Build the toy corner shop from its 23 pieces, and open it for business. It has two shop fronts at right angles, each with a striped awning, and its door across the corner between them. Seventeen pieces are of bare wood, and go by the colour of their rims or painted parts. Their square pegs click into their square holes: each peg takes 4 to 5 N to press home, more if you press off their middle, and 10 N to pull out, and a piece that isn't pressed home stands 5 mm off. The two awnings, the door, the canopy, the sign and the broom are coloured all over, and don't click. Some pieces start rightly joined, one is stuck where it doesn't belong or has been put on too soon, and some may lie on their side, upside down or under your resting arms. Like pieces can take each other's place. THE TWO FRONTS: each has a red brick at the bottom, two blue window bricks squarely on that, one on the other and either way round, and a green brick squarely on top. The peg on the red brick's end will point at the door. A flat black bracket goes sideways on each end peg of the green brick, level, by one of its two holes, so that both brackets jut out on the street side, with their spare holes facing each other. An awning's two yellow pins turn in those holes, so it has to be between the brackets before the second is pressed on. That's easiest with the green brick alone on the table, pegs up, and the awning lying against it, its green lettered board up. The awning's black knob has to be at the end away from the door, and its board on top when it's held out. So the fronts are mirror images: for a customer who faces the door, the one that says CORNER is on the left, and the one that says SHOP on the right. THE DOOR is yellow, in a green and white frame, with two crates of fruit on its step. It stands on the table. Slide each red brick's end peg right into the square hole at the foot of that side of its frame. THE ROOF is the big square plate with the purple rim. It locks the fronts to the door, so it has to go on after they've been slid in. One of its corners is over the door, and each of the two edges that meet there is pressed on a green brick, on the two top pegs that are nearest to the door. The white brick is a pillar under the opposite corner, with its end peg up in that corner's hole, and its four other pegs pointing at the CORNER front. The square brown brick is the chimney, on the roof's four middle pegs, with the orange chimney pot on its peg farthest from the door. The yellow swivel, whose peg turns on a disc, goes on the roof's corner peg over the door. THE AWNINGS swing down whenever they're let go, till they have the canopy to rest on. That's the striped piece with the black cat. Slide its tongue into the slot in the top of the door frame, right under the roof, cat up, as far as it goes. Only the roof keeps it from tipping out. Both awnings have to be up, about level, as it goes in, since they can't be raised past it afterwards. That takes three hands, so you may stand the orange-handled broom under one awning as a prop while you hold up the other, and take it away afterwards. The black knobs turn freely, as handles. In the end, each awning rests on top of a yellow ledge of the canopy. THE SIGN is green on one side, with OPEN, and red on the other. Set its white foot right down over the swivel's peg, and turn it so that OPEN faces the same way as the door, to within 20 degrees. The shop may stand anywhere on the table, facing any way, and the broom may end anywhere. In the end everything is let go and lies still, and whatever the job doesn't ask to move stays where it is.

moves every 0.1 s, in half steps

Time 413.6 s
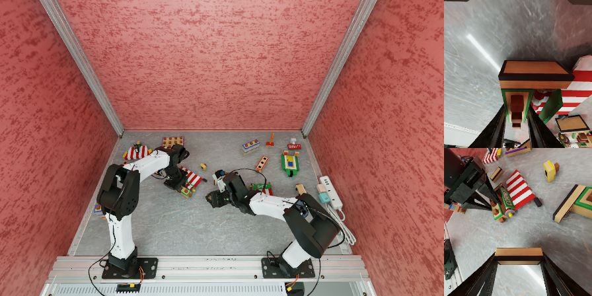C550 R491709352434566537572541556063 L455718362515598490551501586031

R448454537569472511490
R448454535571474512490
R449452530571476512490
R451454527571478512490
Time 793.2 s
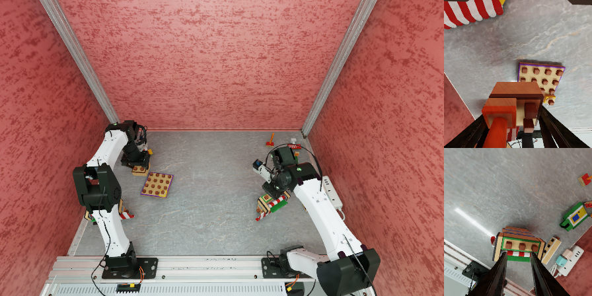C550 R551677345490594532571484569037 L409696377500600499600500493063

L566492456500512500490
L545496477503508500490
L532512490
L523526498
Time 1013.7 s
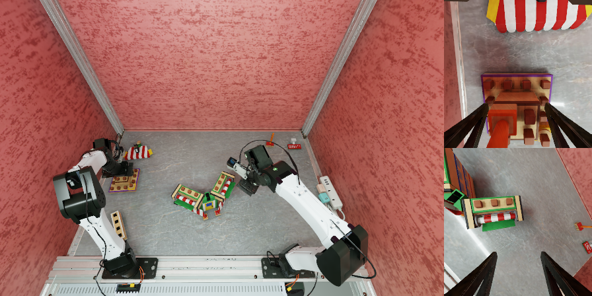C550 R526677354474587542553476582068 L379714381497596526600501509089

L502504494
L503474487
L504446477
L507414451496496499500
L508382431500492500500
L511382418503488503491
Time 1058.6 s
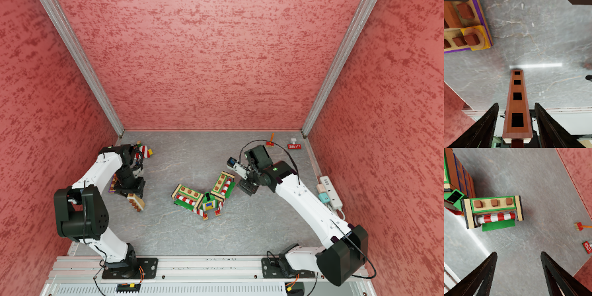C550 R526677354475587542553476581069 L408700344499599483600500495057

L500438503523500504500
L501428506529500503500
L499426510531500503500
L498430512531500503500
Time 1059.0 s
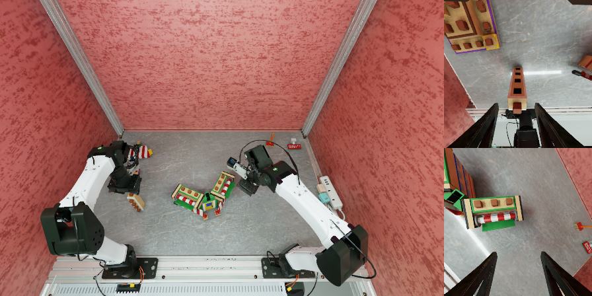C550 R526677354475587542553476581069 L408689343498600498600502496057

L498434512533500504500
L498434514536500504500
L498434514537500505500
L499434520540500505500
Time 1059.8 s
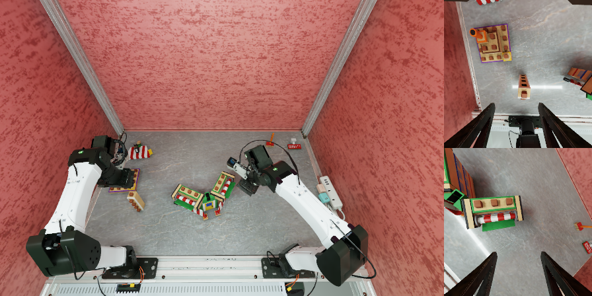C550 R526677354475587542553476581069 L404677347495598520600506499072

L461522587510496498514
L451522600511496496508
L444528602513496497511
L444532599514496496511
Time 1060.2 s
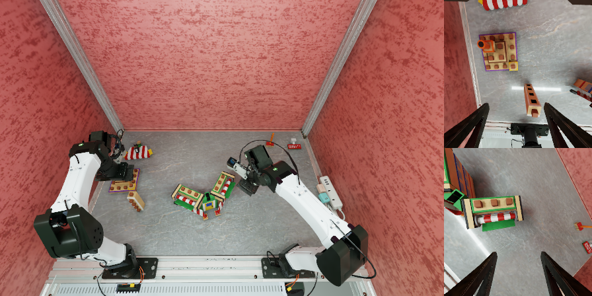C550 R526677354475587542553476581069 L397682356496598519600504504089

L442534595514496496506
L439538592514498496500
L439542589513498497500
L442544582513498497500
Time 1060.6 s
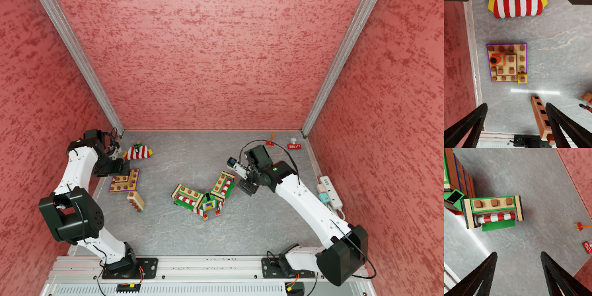C550 R526677354475587542553476581069 L388688365497598519600501508092

L459532568513500500500
L467530561513500500500
L472530555513502500500
L472534552511500499500
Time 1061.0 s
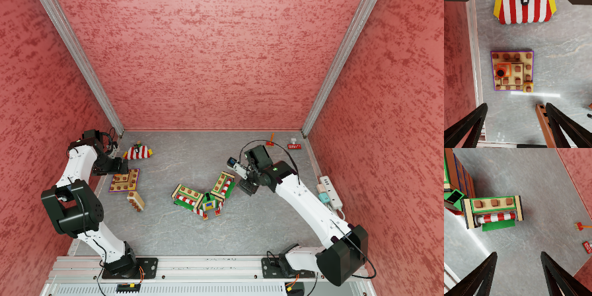C550 R526677354475587542553476581069 L384693369498598521600501508092

L473536548510500501500
L479532545508500499500
L485530540508502499500
L489532535506502499500
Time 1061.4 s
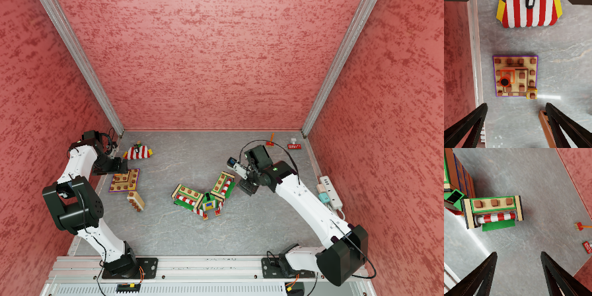C550 R526677354475587542553476581069 L381696372498597522600500509092

L492532532506500499500
L493534530
L494538529
L495536525
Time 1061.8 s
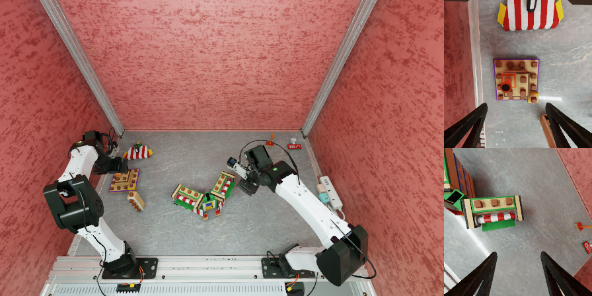C550 R526677354475587542553476581069 L381698374497597523600501509092

L495532522
L496526520
L496524520
L497524519
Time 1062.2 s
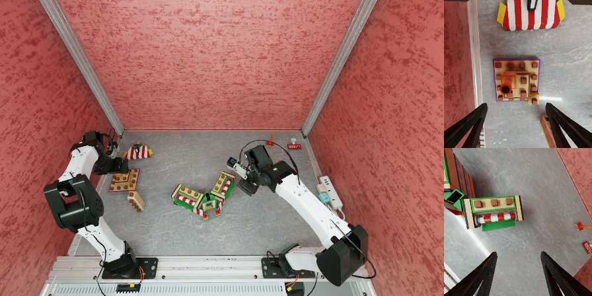C550 R526677354475587542553476581069 L380698374497597524600501509092

L497524519
L498522514
L498516514
L500514513
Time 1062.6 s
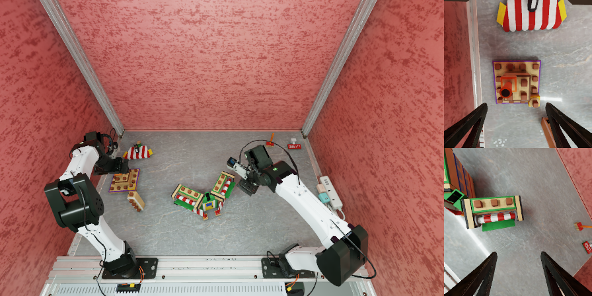C550 R526677354475587542553476581069 L380699375497597524600501509092

L500514513
L500514513
L500514513
L500514513
L500514513
L499512510
L499508507
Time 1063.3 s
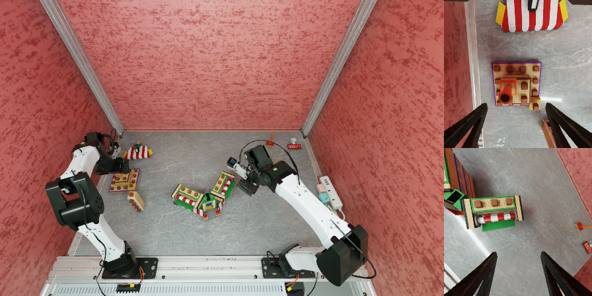C550 R526677354475587542553476581069 L380701376498597524600500509092

L500502503
hold
hold
hold
L502518504502500501500
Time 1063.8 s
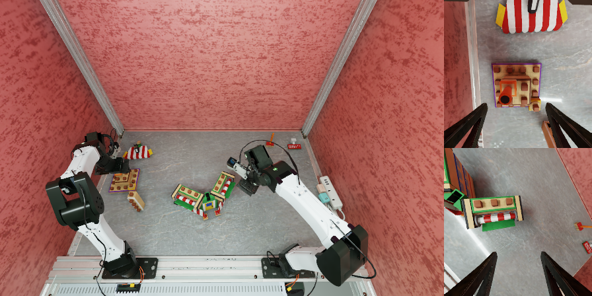C550 R526677354475587542553476581069 L380701376498597525600500508092

L504534508
L504540511
L498536514
L496530517
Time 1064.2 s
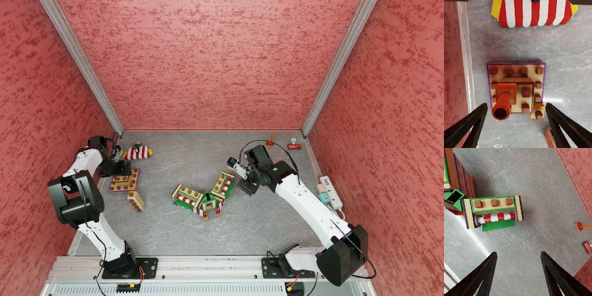C550 R526677354475587542553476581069 L380708376498597524600500509092

L496526517
L498518514
L501516511
L501514508
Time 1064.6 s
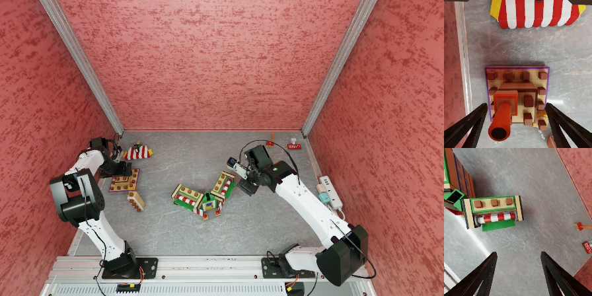C550 R526677354475587542553476581069 L379711378498597525600500509092

L501518508
L502514507
L504516508
L504514508
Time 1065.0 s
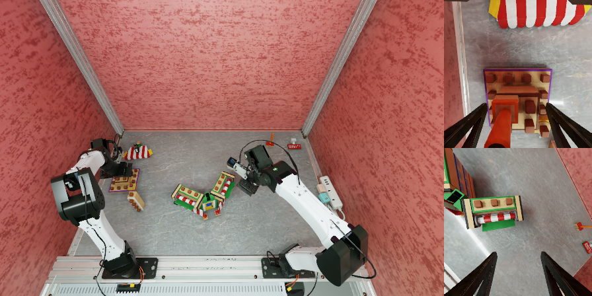C550 R526677354475587542553476581069 L379713379497597525600500509092

L504516508
L503514505
L502508504
L503504503
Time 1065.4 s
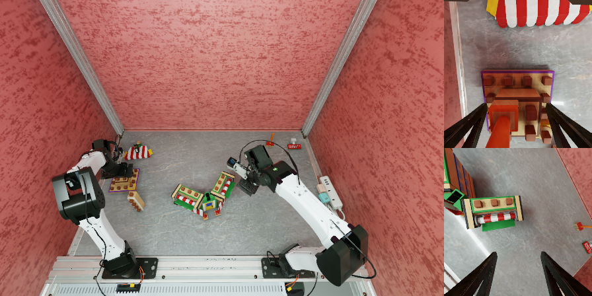C550 R526677354475587542553476581069 L379715379497597525600500509092

L503502503
L503502503
L504502501
L504502501
L504502501
L504502501
L504502501
L504502501
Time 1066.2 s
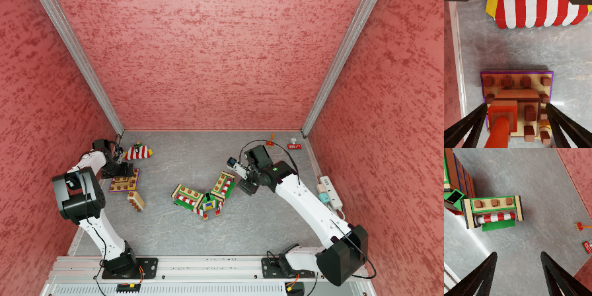C550 R526677354475587542553476581069 L380715379497597526600500509092

hold
hold
L496502499
hold
hold
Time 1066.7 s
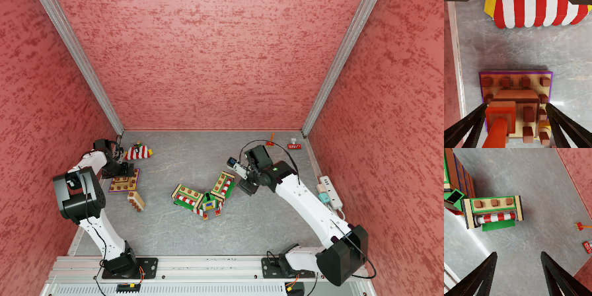C550 R526677354475587542553476581069 L380715379497597525600500509092

L497500500500500500460
L497500500502500501460
L497500500500500500476
L498500499500502500488
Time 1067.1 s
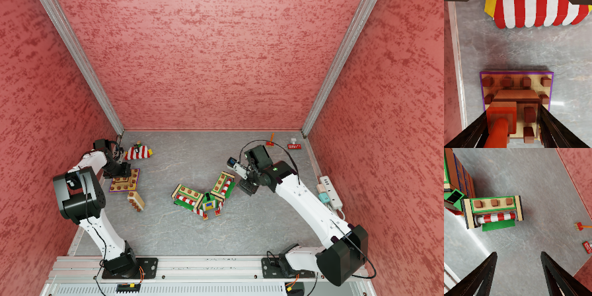C550 R526677354475587542553476581069 L380715379497597525600501509063

L498500499500502500488
L498500499500502500488
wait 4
L500466500503502500490
L500434500
L502396501506502502490
L501360508510502503490
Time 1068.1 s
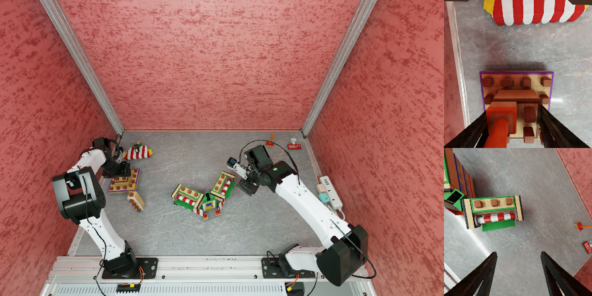C550 R526677354475587542553476581069 L380711379498597522600500509063

L499334507516500506490
L500320500519500505490
L504358493515500504490
L511362478516500506490
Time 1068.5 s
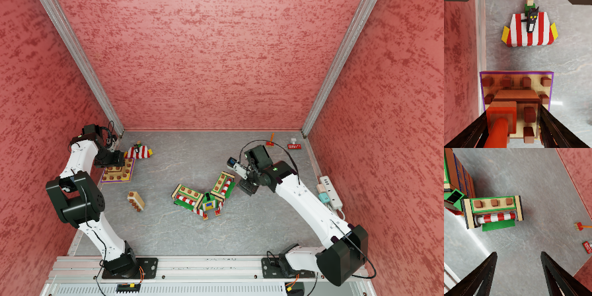C550 R526677354475587542553476581069 L379693381496596528600502508063

L517362464519500505490
L525342445525500508490
L518360460528500507490
L524354452534502510490
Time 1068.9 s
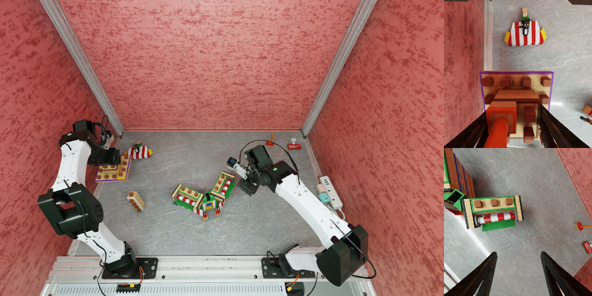C550 R526677354475587542553476581069 L382678374494594534600503509063

L535386446528502507490
L548408436523504504490
L559426426519506503490
L546444447516504500490
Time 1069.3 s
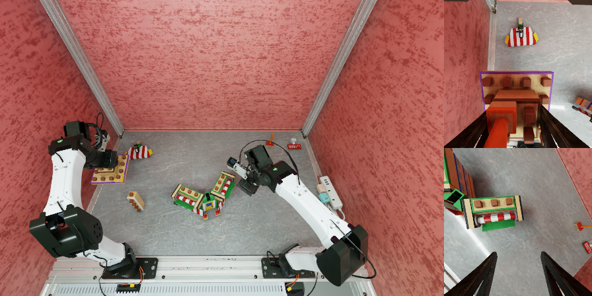C550 R526677354475587542553476581069 L387668365492591541600505507063

L551458451513506497490
L553468448511504496490
L565474437511504496490
L553466448513502497490
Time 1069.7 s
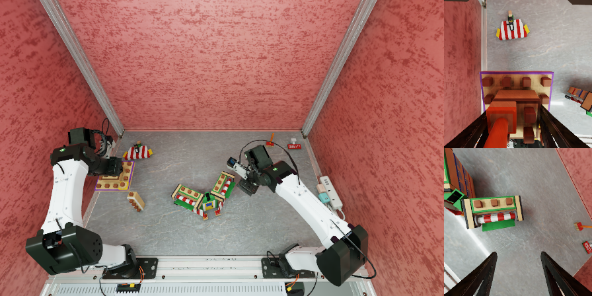C550 R526677354475587542553476581069 L396667356495591541600504503063

L551464448514502496490
L552468447514502496490
L564476436511502496490
L551474448511502496490
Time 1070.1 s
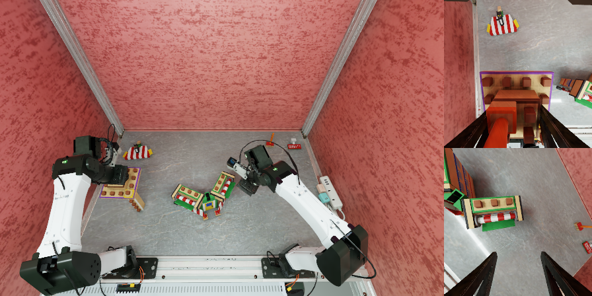C550 R526677354475587542553476581069 L405666348499591542600502498063

L546472447511500496490
L545476446510498498490
L555482434508498496490
L543478445508498496490
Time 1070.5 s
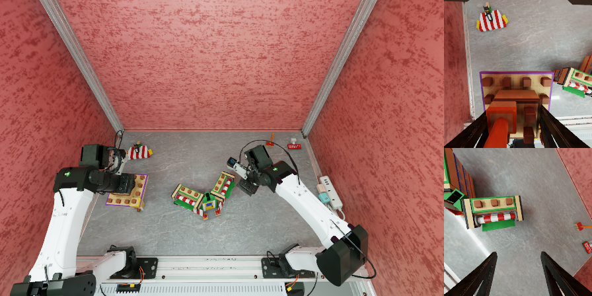C550 R526677354475587542553476581069 L414665339502590543600501493063

L538478445508496496490
L539482444508494496490
L542486444508496496490
L515500442501492498490
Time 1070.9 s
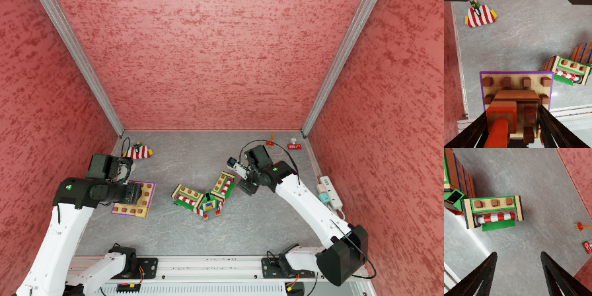C550 R526677354475587542553476581069 L422665331505590543599499489063

L483512449494488501490
L471512466495486503490
L474514468492490504490
L482510472493496502490
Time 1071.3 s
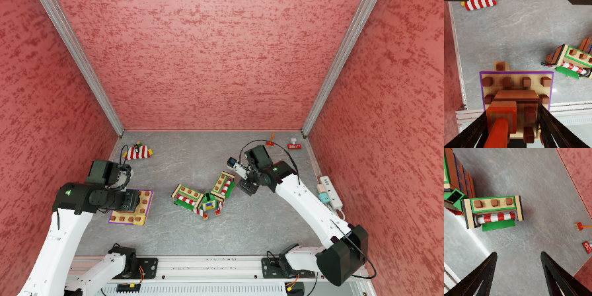C550 R526677354475587542553476581069 L420669325502593536600500494063

L482510469493498502490
L485508472494500501490
L492500478
L497500485494502501490
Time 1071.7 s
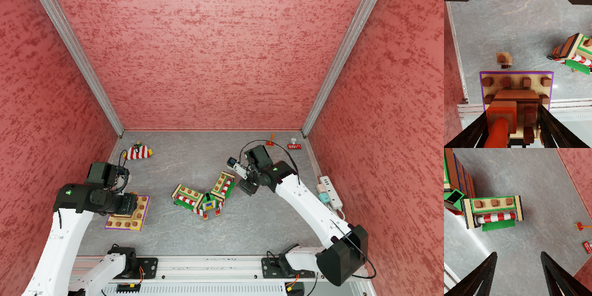C550 R526677354475587542553476581069 L417672322501596529600501495063

L499502492490502499490
L499500494493500499490
L502496501
L503492505503500500490
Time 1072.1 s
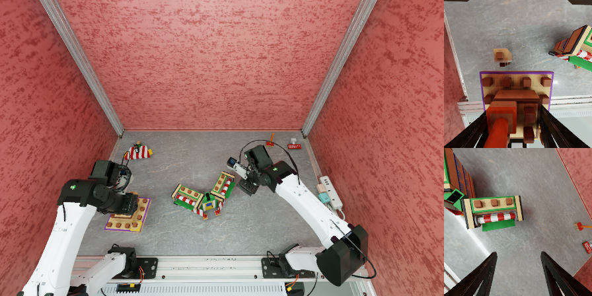C550 R526677354475587542553476581069 L417674322501597523600501494063

L504494508
L502494510
L502490507506498499490
L502488504507498498490
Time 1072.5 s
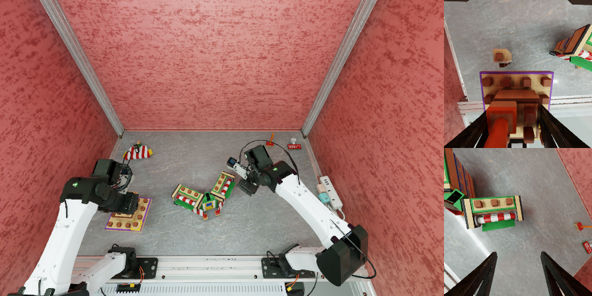C550 R526677354475587542553476581069 L417675323501598521600501494063

L502488504508498499490
L500488503508498499490
L500488503508498499490
L500488503508498499490
L500488503508498499490
L500488503508498499490
L500488503507498498490
L502488501506498499490
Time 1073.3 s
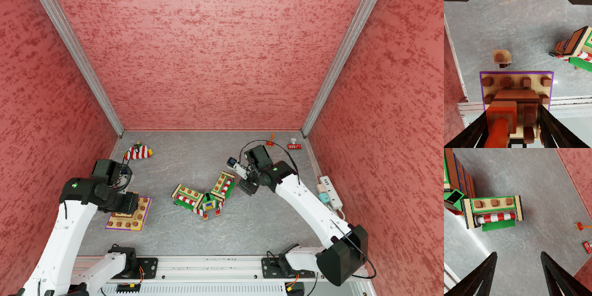C550 R526677354475587542553476581069 L417675323501597523600501494063

L502492501
L500492503
L500492503
L500492503
L500492503
L500492503
L500492503
L500492503
L500492503
